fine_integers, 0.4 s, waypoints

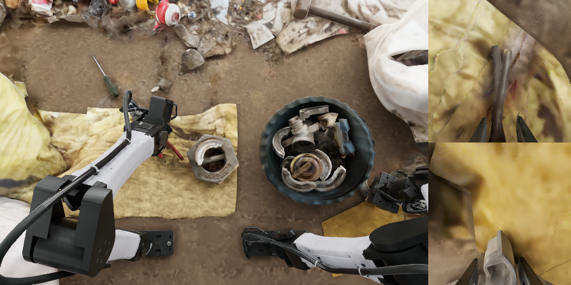R 144 -524 22, -9 -13 -99, -88 47 1, 38. L 356 200 22, 35 33 -87, 67 -74 -1, 28. Camera 141 -2 710, 25 -2 -97, 0 -100 2
14400,-52359,2198,15483,-25656,1049,3829,35603,20026,2163,-26791,-10216,-6893,2796

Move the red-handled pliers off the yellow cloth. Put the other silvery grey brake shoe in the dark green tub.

14461,-52384,2512,15422,-25604,1137,0,35614,20061,2524,-26751,-10266,-6940,0
